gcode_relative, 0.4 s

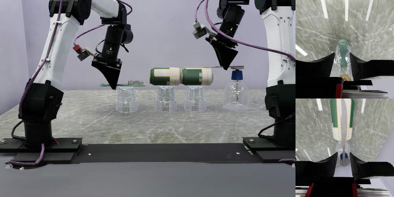R 386 -237 169, 11 35 -93, 99 3 13, 43. L 378 162 101, 3 27 -96, 100 2 4, 52. Camera -705 46 303, 97 -1 -23, -1 -100 0

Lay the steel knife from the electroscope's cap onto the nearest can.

T1 G91 G1 X0.2 Y0.0 Z18.5 A-0.1 B-1.9 C0.0 S42.9
T2 G91 G1 X1.0 Y-1.7 Z18.8 A-0.4 B-1.3 C-0.3 S52.3
